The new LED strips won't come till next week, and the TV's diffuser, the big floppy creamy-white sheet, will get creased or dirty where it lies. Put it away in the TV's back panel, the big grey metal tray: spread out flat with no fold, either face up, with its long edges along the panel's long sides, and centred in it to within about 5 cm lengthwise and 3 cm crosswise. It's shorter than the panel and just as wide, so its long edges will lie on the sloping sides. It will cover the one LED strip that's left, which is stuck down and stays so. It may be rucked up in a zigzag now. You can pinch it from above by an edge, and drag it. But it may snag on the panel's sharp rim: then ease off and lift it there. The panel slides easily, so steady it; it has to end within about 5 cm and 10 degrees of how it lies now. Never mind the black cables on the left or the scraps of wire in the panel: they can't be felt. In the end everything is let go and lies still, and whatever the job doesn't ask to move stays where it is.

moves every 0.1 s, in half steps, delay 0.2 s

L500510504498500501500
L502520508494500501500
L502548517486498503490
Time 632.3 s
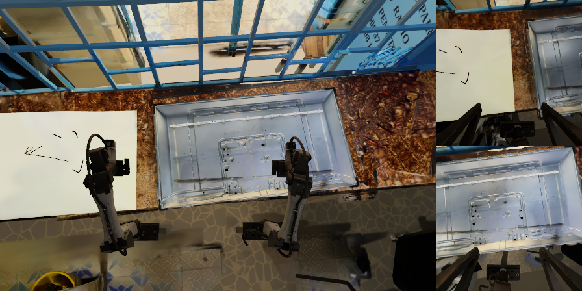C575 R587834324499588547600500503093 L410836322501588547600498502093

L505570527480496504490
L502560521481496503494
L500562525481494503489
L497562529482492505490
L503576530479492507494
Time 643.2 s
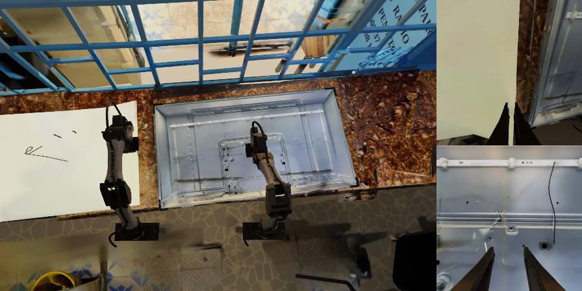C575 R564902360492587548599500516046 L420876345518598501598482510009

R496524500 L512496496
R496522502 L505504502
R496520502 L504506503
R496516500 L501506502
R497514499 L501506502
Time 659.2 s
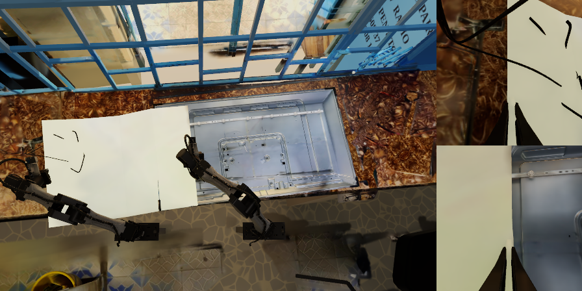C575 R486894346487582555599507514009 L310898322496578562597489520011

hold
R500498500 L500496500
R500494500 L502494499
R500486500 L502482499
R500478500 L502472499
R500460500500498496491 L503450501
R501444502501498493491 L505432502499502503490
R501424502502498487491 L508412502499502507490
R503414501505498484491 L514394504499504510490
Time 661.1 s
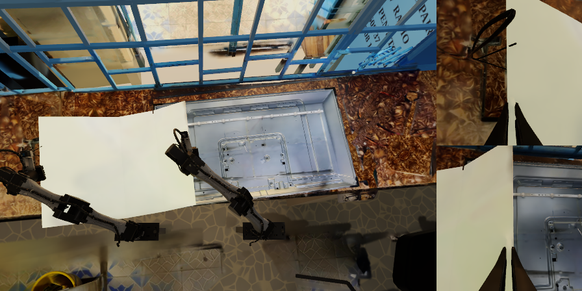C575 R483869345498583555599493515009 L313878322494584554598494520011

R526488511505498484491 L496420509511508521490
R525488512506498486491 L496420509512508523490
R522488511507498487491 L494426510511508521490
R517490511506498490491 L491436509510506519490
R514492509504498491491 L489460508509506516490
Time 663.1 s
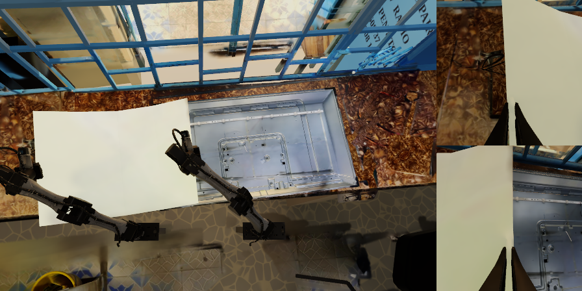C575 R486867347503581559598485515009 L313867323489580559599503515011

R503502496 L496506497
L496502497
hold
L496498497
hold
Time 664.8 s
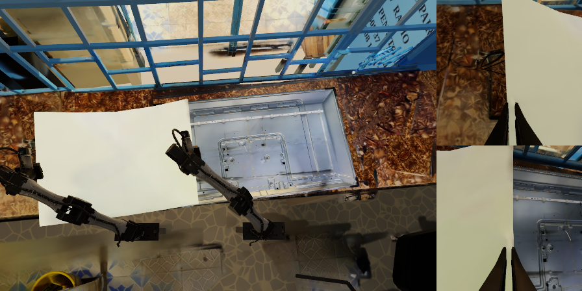C575 R486868346504582558598484516009 L313868323490580559599502515011

R568458513506502506491 L576466514499500503490
R566446517509502509491 L576440518502502508490
R565440524513502511491 L576422523505502513490
R564446529515500510491 L576430518505502513490
R573458526511500508491 L585448515501502511490
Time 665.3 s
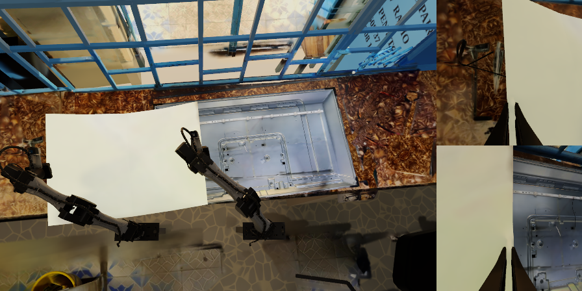C575 R498869346507584554597482515009 L323871325495582556599497514011

R554464525511500508491 L567464511500500509490
R555464527513500507491 L569468510500500509490
R559466530513500507491 L571470509500500509490
R571466530513500507491 L585472511499500510490
R555464530514500506491 L568470509500500509490
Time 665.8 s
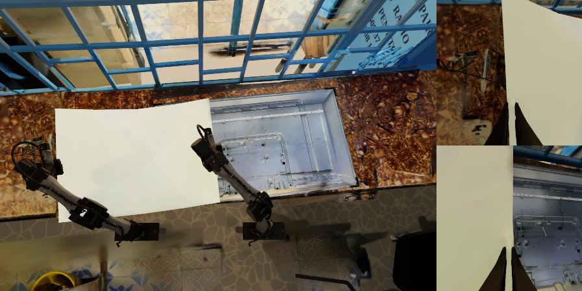C575 R513865348506584554597483515009 L338865328494582557599498513011

R556464531515498508491 L570472508501500511490
R556468533515498508491 L572476507501498511490
R569474536514498506491 L586484508499498510490
R554472532514498506491 L567482507500498509490
R551468536517498507491 L565480506500498509490
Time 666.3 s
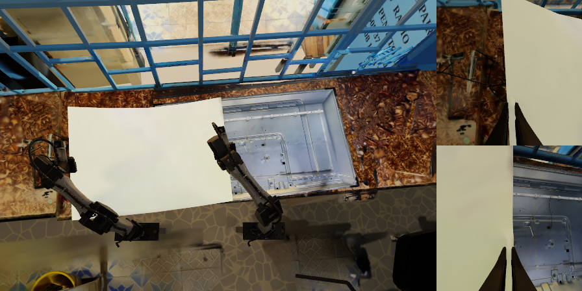C575 R528865350507584553597483514009 L353864331494582557599498512011

R553468540518496508491 L568484504500496509490
R567470541517496507491 L582488506499496510490
R552468538519496506491 L567486502499496510490
R549466540519496506491 L564486500500496509490
R551468543521496505491 L564488502500494509490
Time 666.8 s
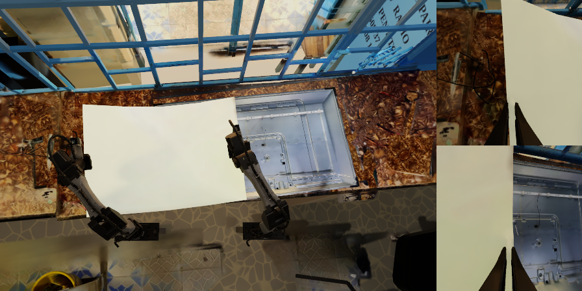C575 R544865352508585552598483514009 L369863334495582557599499510011

R563470546519494506491 L579492503500494509490
R548470542519494506491 L563490498499494507490
R547466545522494507491 L562490496499492507490
R549464549523494506491 L564490497498492508490
R563466550522494504491 L579494499498492508490
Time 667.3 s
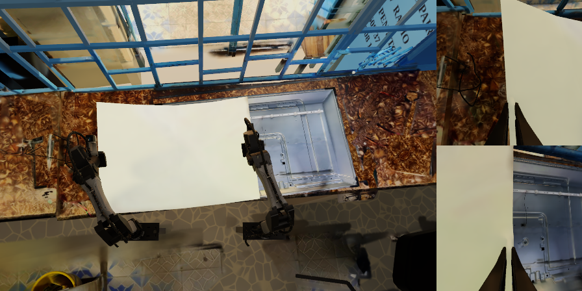C575 R558865353509586550598482513009 L383862337496582557600499509011

R546464548522492504491 L560494493498492508490
R545464553525492505491 L558496489499490507490
R548464556525492505491 L562496489498490508490
R563464557525492505491 L575496491498490508490
R546462557527492504491 L557496488498488505490
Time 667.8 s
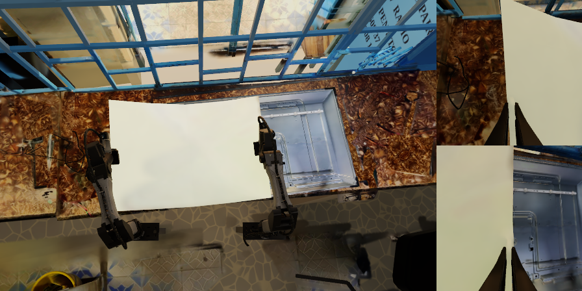C575 R572865355509586550598483513009 L396862340496582558600500508011

R544462560527490504491 L553498485498488505490
R547462566529490503491 L558500485497486506490
R561462572529490503491 L572498486497486506490
R546462573529488503491 L552498483497486506490
R546462577530488502491 L549500485497486506490
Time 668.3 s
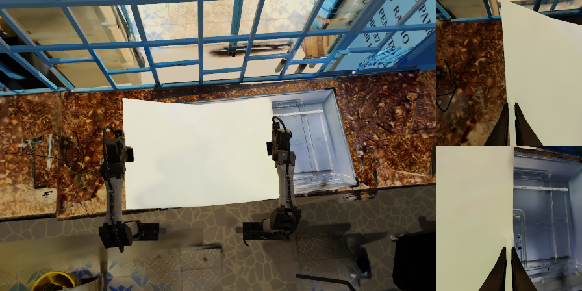C575 R589865355509587548598483511009 L414862344496581558600501506011

R550462580530488502491 L551502486497486506490
R567464582530488500491 L567504489495486507490
R553462581530488500491 L549504490495486507490
R554464580530488500491 L549504490495486507490
R558464578531490499491 L552502488495486507490
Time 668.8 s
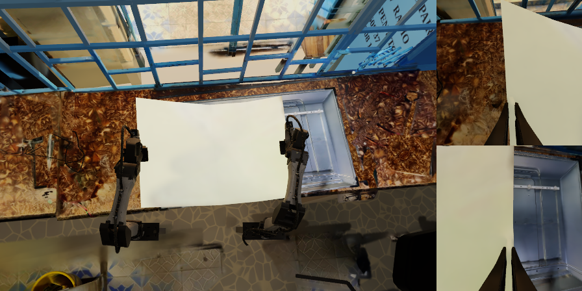C575 R601866356508587548598484512009 L427862345495581559600501507011

R572464579531490499491 L564502488496486509490
R557466576530490497491 L544502485496486509490
R559464580530488497491 L542504482494486510490
R561466580530488497491 L545504483494486510490
R579466583530490497491 L560502486495486512490
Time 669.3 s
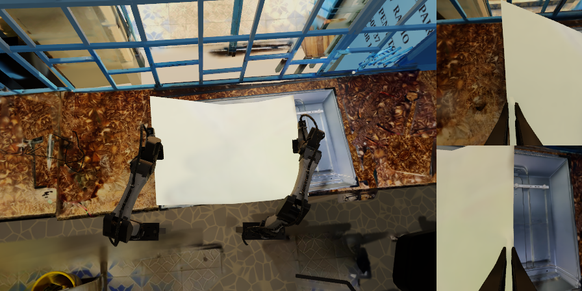C575 R617867358508587548598484511009 L445863348496581559600500506011

R563466575529490496491 L540504481493486513490
R563468575529490496491 L538508477491486514490
R566470576528490496491 L539510475491486514490
R579472580529490496491 L549508478492486515490
R565472574529490496491 L528508476492486515490
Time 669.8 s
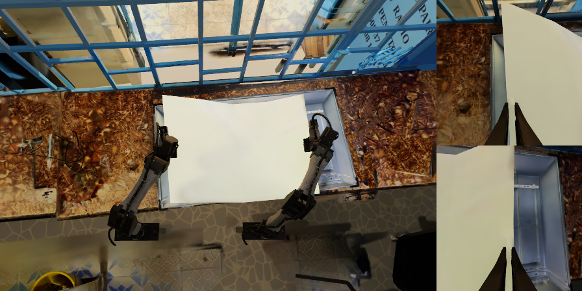C575 R631867360508587549598485511009 L460863350497580559600498507011

R561482572528490496491 L527518474492486515490
R563490575529490498491 L529528473492488515490
R555490577528490496491 L522528474492488515490
R549510574529490498491 L510546476494488514490
R536524571529492503491 L501562477494488510490
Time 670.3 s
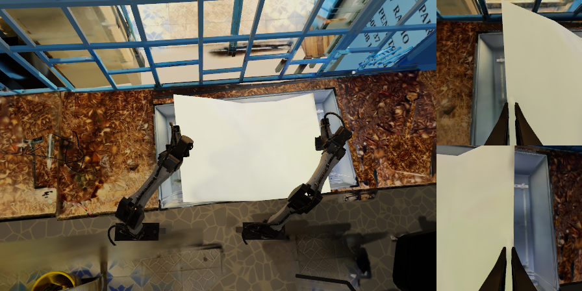C575 R645869362507587549598486512009 L474865352498580559600497508011

R525538575529492507491 L491580475495490507490
R518552576528492510491 L485598476495490503490
R509556577527492513491 L483602477495490498490
R505558577529492516491 L483594482498492492490
R501558577529492516491 L484584483499492489490
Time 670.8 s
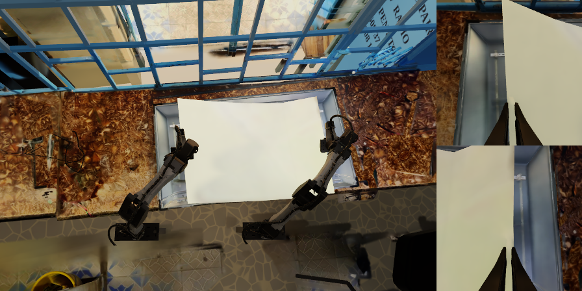C575 R652880362503588547599491511009 L477876350498581559600496508011

R499554578529494516491 L487572484499492489490
R494534578529494512491 L489548488501492493490
R488524579531494511491 L490540490500494496490
R485516578531492511491 L490540490501494497490
R484516577531492511491 L488542486
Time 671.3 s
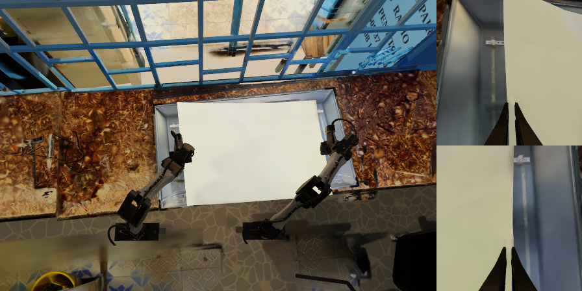C575 R655892361497589546599498510009 L475889349504581558599488510011

R482514576529494512491 L489540483497494504490
R481512574531494511491 L489538483496494505490
R481510574531494511491 L488538482494494506490
R478512573529492512491 L487540480494494506490
R477512571529492512491 L485540476495494507490
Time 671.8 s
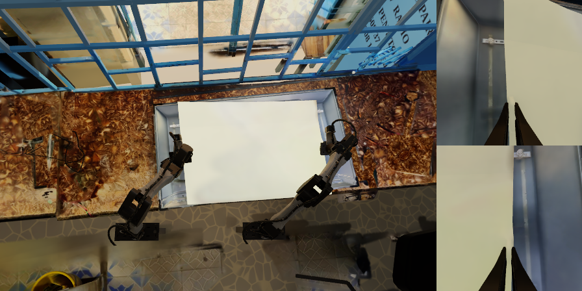C575 R656896362496588547600500510009 L476893351507580560598483510011

R476510570529492512491 L485538476493494508490
R476508570529492512491 L484536475493494508490
R476506570529492512491 L484532475491494509490
R473506569526492511491 L483530473491494509490
R473504569526494511491 L483528473491496509490
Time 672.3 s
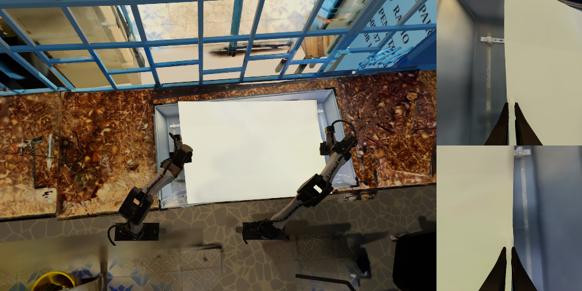C575 R656898363495588547600500510009 L476895351508579561598482510011

R475502568526494511491 L483528473491496509490
R473502569526494511491 L483528473491494509490
R473502569526492511491 L483526473491494509490
R476498565526494511491 L483526473491496512490
R476490561525494509491 L483524473491496512490
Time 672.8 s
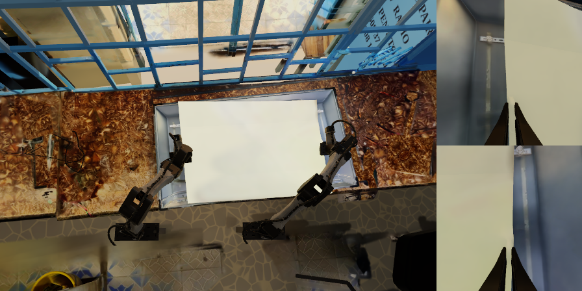C575 R656899363494588548599501510009 L476896351509579561598481510011

R481480553523496506491 L482520475491496512490
R486476542520496503491 L486518478491498509490
R494482526513500502491 L491516480490500507490
R499486514508500502491 L497514481492504507491
R502492504 L499512482491504505491
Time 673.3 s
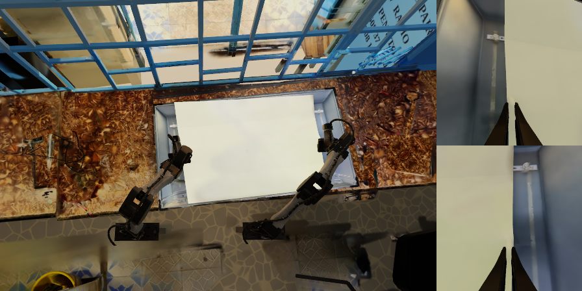C575 R653900370490583555599503514009 L474897351504579561598483514011

R504494503 L500510484493504504491
R504496500 L501510486493504504491
R504496500 L501510488494504501491
R506498499 L501508488494504501491
R506498499 L501508490494504501491
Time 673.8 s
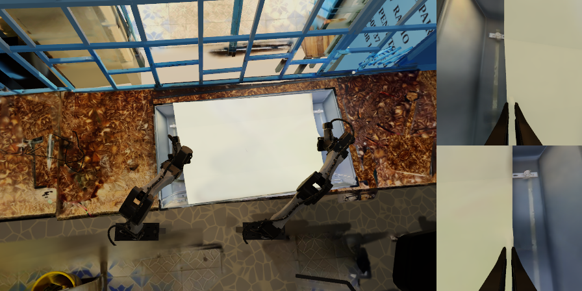C575 R653899371488581557599505514009 L473897350503579561598485515011

R506498499 L501506490496504500491
R505498497 L502506492496504500491
R505498497 L503506494
R505498497 L503504494
R505498497 L503504496
R505498497 L503502496
R505498497 L503502496
R505498497
R505498497
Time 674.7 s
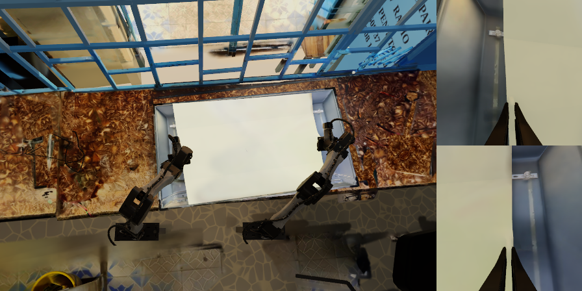C575 R653899371488581558599505514009 L473898349503580560598486515011

R505498497
R505498497
R505500497 L499494507
R505500497 L499492510
R504500498 L499492510
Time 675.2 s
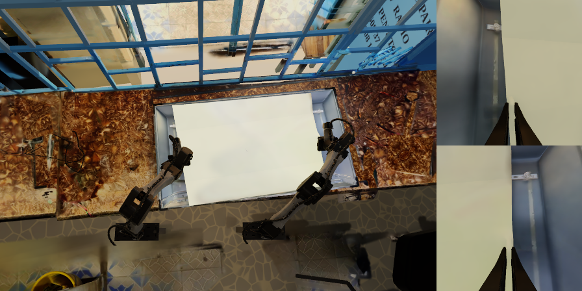C575 R653899371488581558599504514009 L473899347503582557598487513010

R504504498 L499498510
R504510498 L499502510
R504520498 L500512509
R504530498 L500522509
R504534498499502498509 L500524509504498498509
R504536498 L500520509
R504532498500502500519 L500512509504498498519
R504526498500502500519 L500506509504498498519
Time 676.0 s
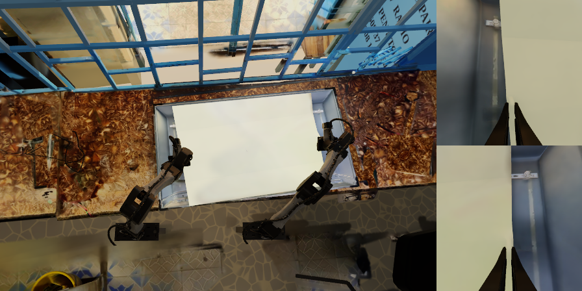C575 R653900371489581557599503514009 L473902347503582557598487513010

R502508492499502503529 L499486510504496498530
R500492484496502505519 L496466509505492497519
R499456473495502503523 L494430501505492497524
R500418466495502503514 L492390498506492494514
R498384446497502495517 L491352487510490493517
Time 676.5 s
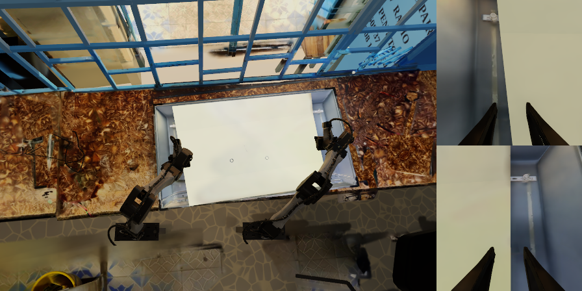C575 R653899373490581558599502514049 L473903345503583555599490510050

R499360430498504488510 L485338472509490491510
R496358413495504482513 L476354452502490495513
R499376401492504481508 L470370439496488497508
R501428409487504489507 L471404450495488498508
R502468419484506495500 L474428460496486497500
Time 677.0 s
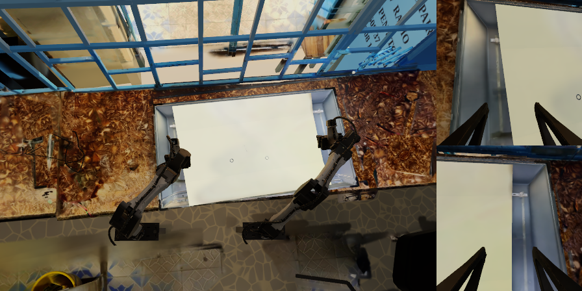C575 R651874367496579561599493516074 L473878340507582557599487507074

R503504442485504501500 L477460478497486499500
R503518455486504503500 L483476493501486497500
R505518463488504504500 L489478506504486495500
R508514468490506503500 L493474513508486493500
R509514470492506502500 L494472514510486493500
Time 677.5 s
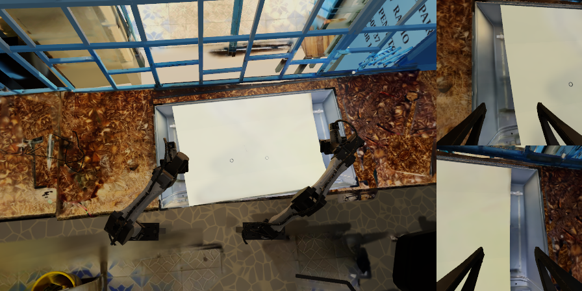C575 R650864360500581559598488516079 L470869332505585553599490507080

R510512472494506501500 L497472515509486491500
R507510476495504503500 L497472515510486493500
R503500485 L496478514509490495500
R500494496 L493486508506492499500
R497494499 L494494506
